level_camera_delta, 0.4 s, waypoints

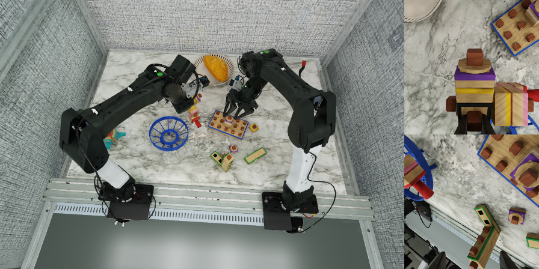R 110 703 447, -47 83 -29, 85 51 8, 49. L -60 682 490, 21 90 39, 50 24 -83, 13. Camera 865, 0 89 46, 100 0 0

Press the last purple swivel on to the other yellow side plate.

R517543476545419492501 L500500500500500500487
